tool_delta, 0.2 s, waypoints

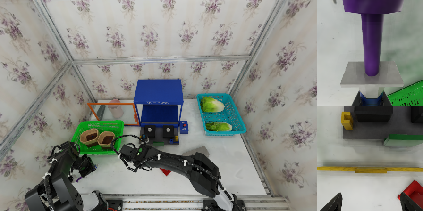R -92 764 295, 2 88 47, 100 -2 -1, 78. L -399 811 241, 13 98 12, -66 0 75, 22. Camera 860, -2 75 66, 100 3 0

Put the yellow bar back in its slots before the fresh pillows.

R500504500499502501499 L500500500500500500493
